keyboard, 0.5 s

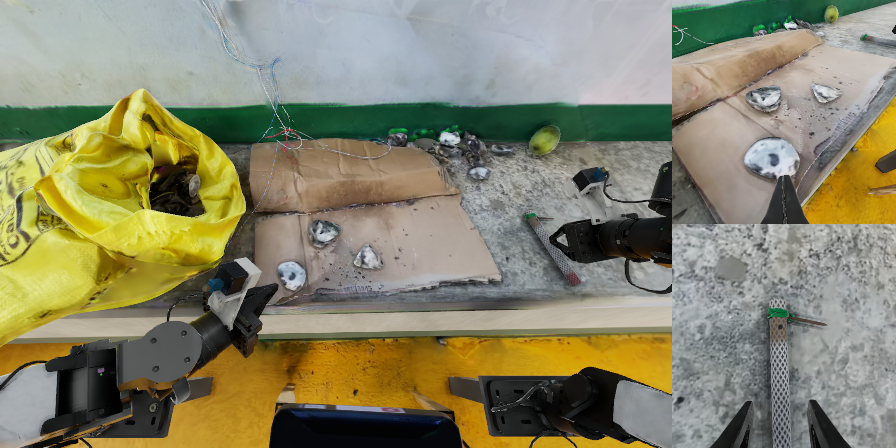R 442 493 207, 2 92 39, 98 -9 16, 40. L -102 468 102, 61 45 66, 76 -8 -65, 0. Camera 547, 1 90 43, 100 -1 0

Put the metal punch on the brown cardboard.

R> d2 f35 w8 k7 j3 x1
